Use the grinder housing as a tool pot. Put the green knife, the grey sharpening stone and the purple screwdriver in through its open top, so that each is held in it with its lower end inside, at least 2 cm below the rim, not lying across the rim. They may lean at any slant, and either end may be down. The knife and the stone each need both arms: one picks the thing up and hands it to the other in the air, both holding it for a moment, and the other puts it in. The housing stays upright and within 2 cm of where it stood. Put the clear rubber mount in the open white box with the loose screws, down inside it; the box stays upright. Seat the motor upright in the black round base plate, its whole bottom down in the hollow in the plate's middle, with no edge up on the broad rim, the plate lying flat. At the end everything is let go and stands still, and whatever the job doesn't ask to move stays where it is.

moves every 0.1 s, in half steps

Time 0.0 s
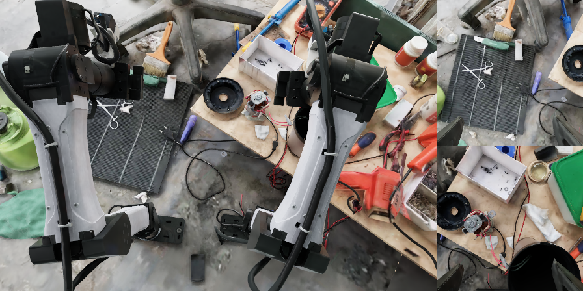C570 R545631327504589546599501488092 L448629335507586551599499488092

R487510495498484496460 L501506505500500500464
R474518489495468493460 L504514509500500500464
R462524485494456490463 L504524516500500500483
R454520483497448489481 L506528522
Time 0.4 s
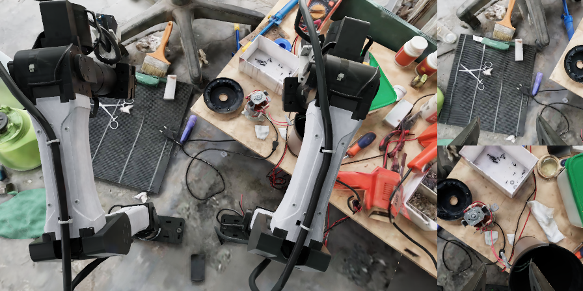C570 R542636326501591542600498501038 L448632336507586550599499488057

R453516482500444488491 L509532524
R452518484500444488500 L511536525
R451518485499442490500 L511538525
R451520485499442490500 L511538525
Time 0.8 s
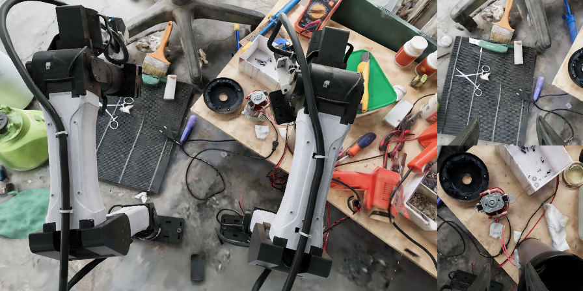C570 R536640323496592538596492528034 L449638341507586550599499486057

R451520485499442490500 L511538525
R449520484499442490500 L510538527
R451520485501444491500 L510540527
R452522486498444492500 L512542528
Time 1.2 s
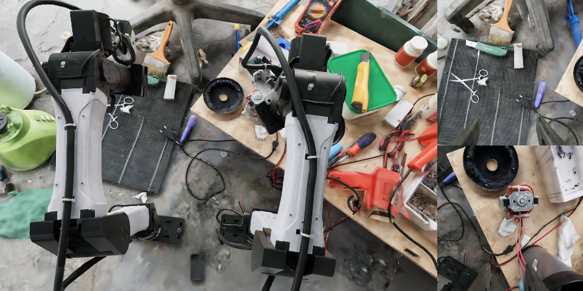C570 R529645320491594533583489554034 L450644345507586551599500486057

R455524486498444492500 L512542528
R456526488498444492500 L512542528
R459528488499444490500 L510542527
R459526490500446488500 L511542525
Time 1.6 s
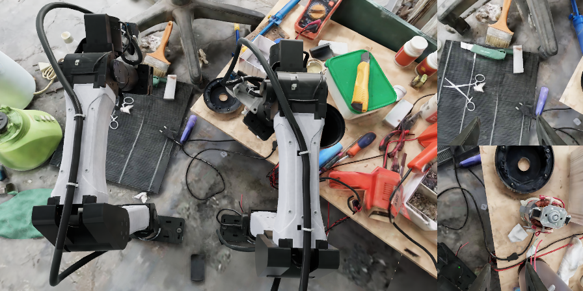C570 R522650319488596526564488576034 L451651350507586551599500487057

R466524492499446486500 L511542525
R473522491499448481500 L513542526498496499500
R478524494499450478500 L512542528
R480528495498450476500 L512542528
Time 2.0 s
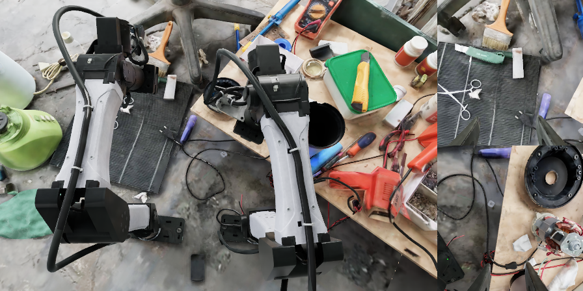C570 R517654317489597521540485590034 L453657354507586551599500487057

R480530498498450476500 L510542527
R482532499496450475500 L513544526
R484532500496450475500 L513544526
R484532500496452475500 L513544526
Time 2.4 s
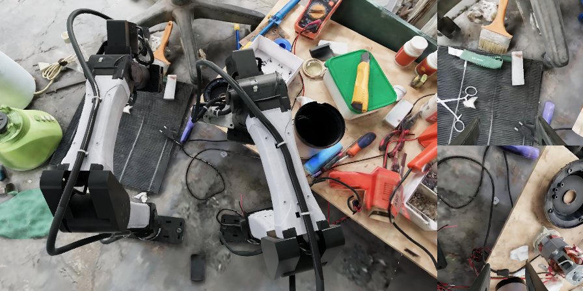C570 R513658317496598517514483598034 L454664359507586551599500487057

R484532500496452475500 L511544525
R486534501496452475500 L512544523
R485534503496450475500 L513546521
R486534501496450475500 L515546522
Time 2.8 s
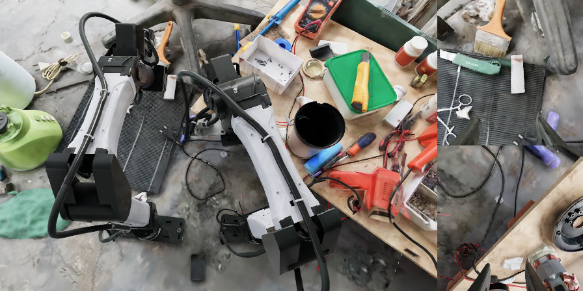C570 R509664317503599515487485598034 L455671363507586551599500487057

R486532501496450475500 L514546520
R487532502496450475500 L515548518
R486534504496450475500 L514548515
R487534502494450474500 L514550515497496501500
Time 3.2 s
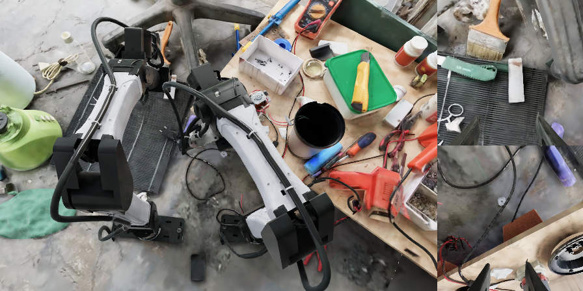C570 R506669317511598515461490591034 L457678366507586551599500487057

R489534503494450474500 L514550512
R491534504496450475500 L515550511
R488552509497450477500 L514550508
R487566511497454482500 L515546506
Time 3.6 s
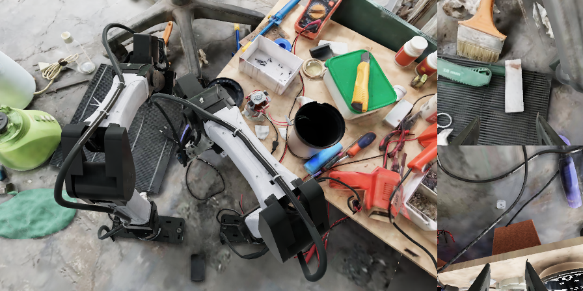C570 R503676318517597518439496579034 L459685368506586550599500487057

R492562507496462486500 L512538503
R498554503495470488500 L511530502
R497546505498474492500 L508522502
R497544505497478494500 L508520502
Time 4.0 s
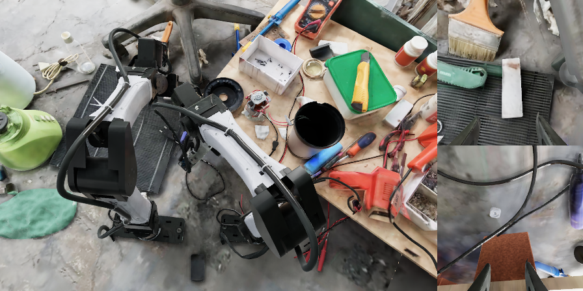C570 R501685320517596520428498570034 L460689369506586550599500488057

R499540502496482495500 L508518502
R500532500496484495500 L509518501
R500528500498488496500 L509516501
R500524500498490496500 L507514500
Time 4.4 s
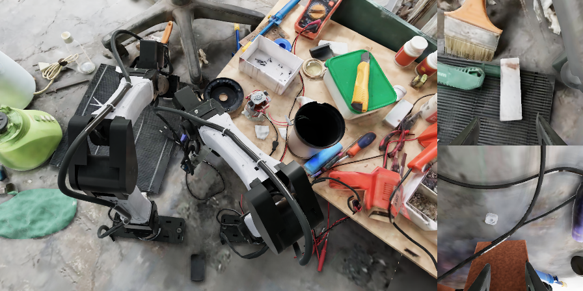C570 R501689321517596521424499565034 L460691369506587550599500488057

R500524500498490496500 L506514501
R500522500498490496500 L506514501
R501522498498490496500 L507514500
R501518498497492498500 L507512500
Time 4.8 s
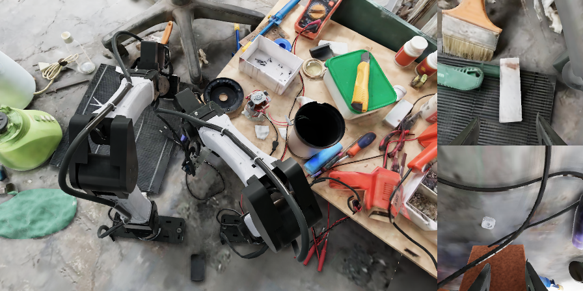C570 R501692322516596522421499562034 L460692369506587550599500488057

R502512497497494498500 L507510500
R502508497 L506508501
R502508497 L506508501
R502508497 L506508501
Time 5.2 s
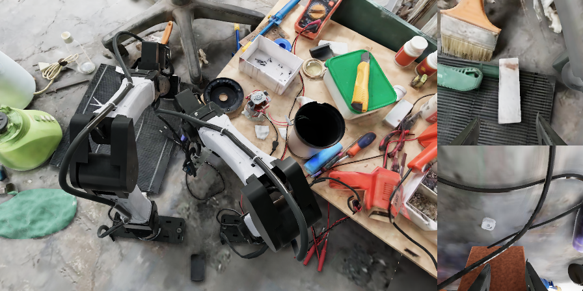C570 R501693322516596522420500560034 L461692369506586550599500488057

R502506497 L504506500
R499506497 L503504499
hold
hold
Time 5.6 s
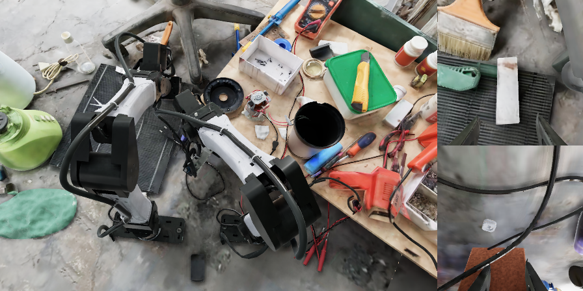C570 R501693322517596521420501560034 L461693369506587550599500489057

hold
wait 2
R507514492497502501500 L500508504
R515528483494502503500 L499516509500498500500
R521540475491500504500 L498524511
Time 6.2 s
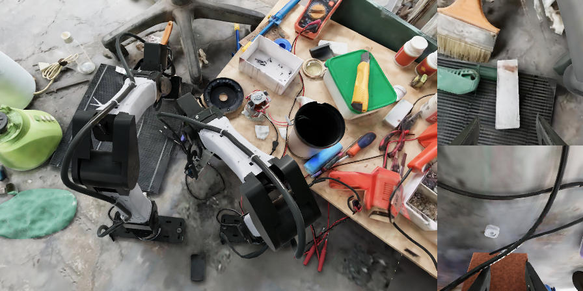C570 R502697320517597519420502560034 L461695370505586550599500489057

R521540475493500505500 L499526509
R516532477494500506500 L499522509
R511520481496500507500 L499516506498498499500
R503514490500500507500 L500518504
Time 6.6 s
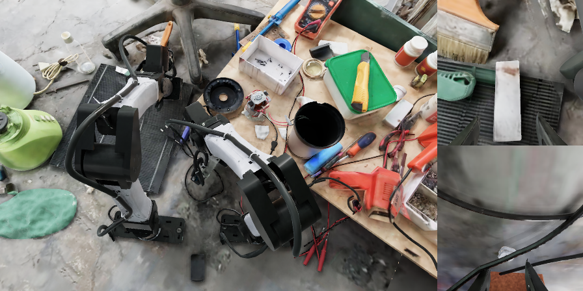C570 R505703316517597516420504560034 L461699372505587550599500490057

R499510497503500506500 L499518506
R498508499501500505500 L498520503
R498508499 L497520501
R498510499 L499518502
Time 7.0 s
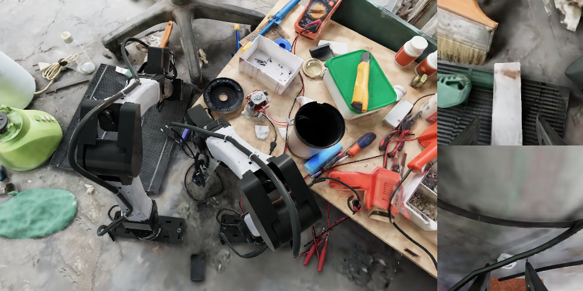C570 R505705317516597518419502559034 L462702372505587550600500490057

R499514497 L499516502
R500514496 L499516502
R500510496 L498510499
R499506497 L498506499
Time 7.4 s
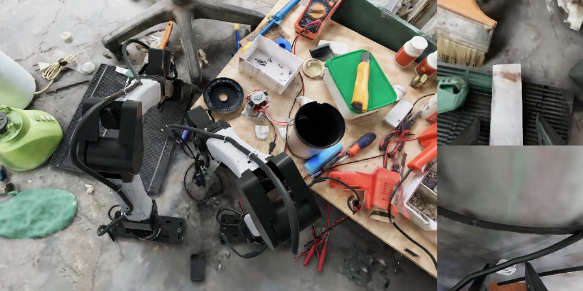C570 R505707317515597518419502559034 L462703373505586550600500490057

R499504497 L498506496
R499504497 L498506496
R499504497 L498506496
R499504497 L498506496
R499504497 L498506496
R499504497 L498506496
R499504497 L499506497
R499504497 L499506497
R499504497 L499506497
R499504497 L499506497
R499504497 L499506497
R499504497498502503492 L499506497497500501492
R499504497498502503492 L499504497497500501492
R500504496498502503484 L499504497497500501484
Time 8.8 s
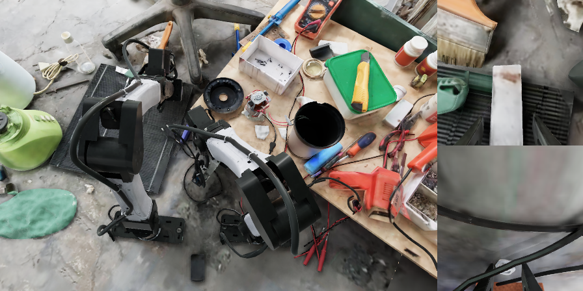C570 R505707317514597519419501559024 L462703373505586551600500490046

R501504494496502502484 L499504497497500501484
R502504492497502501487 L498504496497500501484
R501504494497502501487 L500504496497500501484
R501504494497502501492 L500504496497500501484
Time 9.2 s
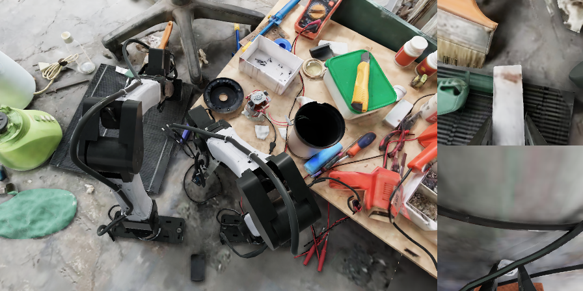C570 R505707317514597519419500559019 L462703373505586551600500491032

R502504492497502501492 L500504496497500501492
R501504494497502501492 L500504496497500501492
R503476495513500505490 L499492497498500499492
R505448496528500512490 L499478497
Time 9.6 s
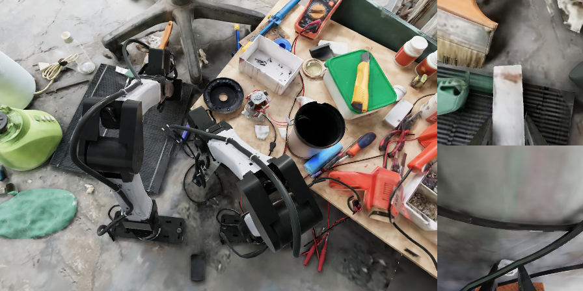C570 R505706316513597521420498559019 L462703373505586550600500491032

R505418496533502515490 L500464500
R501400505534504513490 L502450501
R501406505527506509490 L501440505
R503404506516516505490 L500436512513504498490
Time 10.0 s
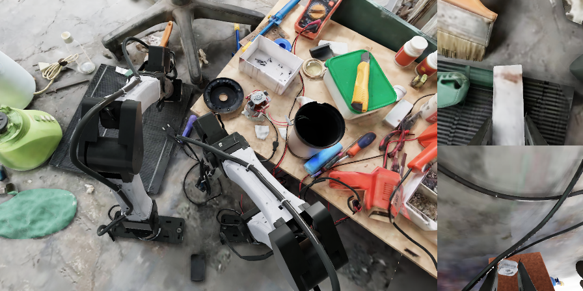C570 R508695312508595529421488560019 L461703371504589545600500491032

R503392511510524503490 L501434514520506498490
R502384517507530504490 L502432520524510498490
R504382525504536505490 L504424521530514496490
R507386532499540506490 L506416526534518497490
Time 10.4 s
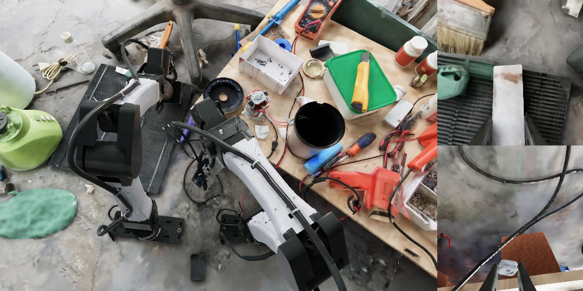C570 R509682310512597523427493568019 L461702369505589546599500489032

R506418534503532506490 L503418527533514496490
R504434537505534512490 L504418525533516496490
R505438531500538516490 L505418524534518497490
R506434541501544522490 L505414524537520496490
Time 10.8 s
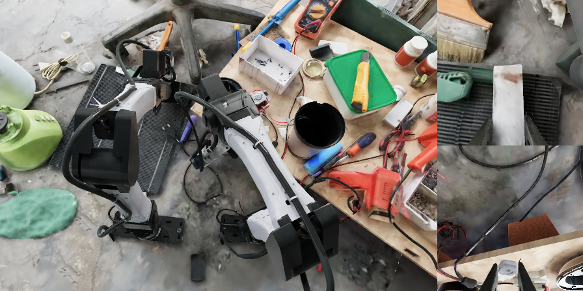C570 R512672313514598514442496581019 L462699370509585552599500483032

R503434546505546524490 L505410524537522496490
R505436547508548526490 L503410523537522496490
R505438547511548525490 L506412522537522496490
R506438545513548526490 L507412520537522496490
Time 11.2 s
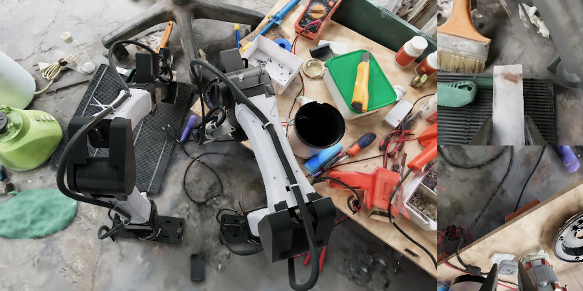C570 R515664320505599511467491594019 L461694371516579560597500474032

R506438545513548526490 L508412518537522496490
R508440546513548526490 L507410516539524497490
R510442547513548526490 L507408516539524497490
R511446548513550526490 L508408514539524497490
